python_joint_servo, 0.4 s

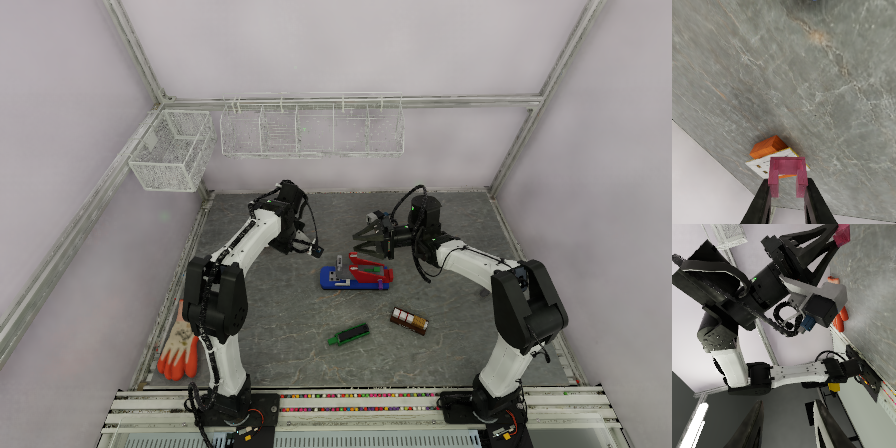R joints 21 103 67 19 -75 88, 342 -1 236, -11 99 -7, -24 -10 -97, 37. L joints -16 109 93 -55 -7 103, 425 197 125, 34 3 -94, -83 48 -28, 23. Camera -118 54 881, 63 0 -78, -1 -100 -1
right.servo_j([0.363, 1.803, 1.164, 0.338, -1.304, 1.528])
right.gripper.move(0.037)
left.servo_j([-0.286, 1.897, 1.627, -0.960, -0.118, 1.802])
left.gripper.move(0.023)

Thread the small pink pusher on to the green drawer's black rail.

right.gripper.move(0.038)
left.servo_j([-0.343, 1.620, 1.422, -0.737, -0.041, 1.672])
left.gripper.move(0.000)
